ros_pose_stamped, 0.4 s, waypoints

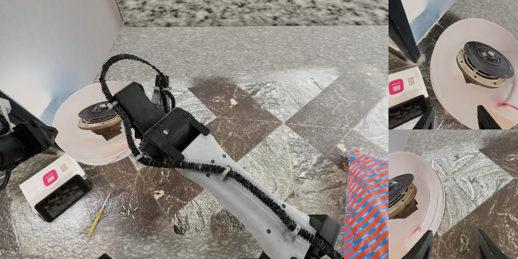R 374 84 280, 68 17 -71, 2 -98 -21, 52. L 318 365 295, 68 8 -73, 38 -89 26, 51. Camera 96 -11 698, 51 -1 -86, -1 -100 0
right_pose: {position: {x: 0.3742, y: 0.0837, z: 0.2798}, orientation: {x: -0.925, y: 0.028, z: -0.365, w: 0.102}}
right_gripper: {position: 0.0518}
left_pose: {position: {x: 0.3182, y: 0.3649, z: 0.2951}, orientation: {x: 0.900, y: 0.232, z: 0.366, w: 0.052}}
left_gripper: {position: 0.0509}

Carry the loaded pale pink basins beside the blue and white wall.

right_pose: {position: {x: 0.3744, y: 0.0882, z: 0.2870}, orientation: {x: -0.918, y: 0.044, z: -0.373, w: 0.123}}
right_gripper: {position: 0.0522}
left_pose: {position: {x: 0.3173, y: 0.3655, z: 0.2960}, orientation: {x: 0.898, y: 0.237, z: 0.368, w: 0.053}}
left_gripper: {position: 0.0513}
